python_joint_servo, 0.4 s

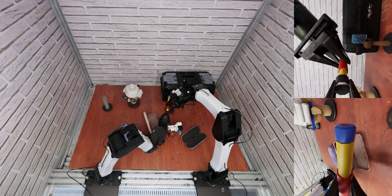R joints 15 114 100 -57 -42 29, 403 -78 176, 5 71 -70, -11 -69 -71, 18. L joints -60 118 49 75 -44 94, 338 -60 173, 96 -29 6, 6 -2 -100, 20. Camera -116 73 900, 62 -1 -78, 1 -100 2
right.servo_j([0.269, 1.989, 1.737, -0.993, -0.732, 0.514])
right.gripper.move(0.018)
left.servo_j([-1.054, 2.063, 0.857, 1.304, -0.765, 1.645])
left.gripper.move(0.020)

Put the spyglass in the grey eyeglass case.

right.servo_j([0.269, 1.989, 1.737, -0.996, -0.729, 0.514])
right.gripper.move(0.004)
left.servo_j([-1.052, 2.068, 0.863, 1.292, -0.762, 1.648])
left.gripper.move(0.005)
